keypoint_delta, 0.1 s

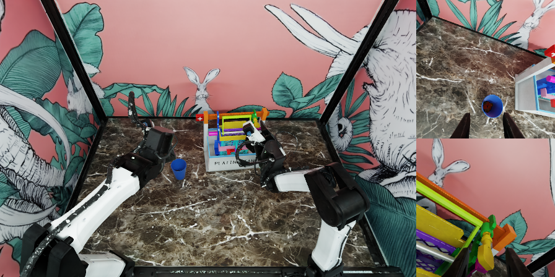R 198 669 627, -9 -5 99, 80 -60 4, 42. L -153 642 493, -8 62 78, 94 -21 26, 35. Camera 887, 1 76 64, 100 -1 0

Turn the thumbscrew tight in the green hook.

R500506502525522504479475496 L500500500504500501496501499
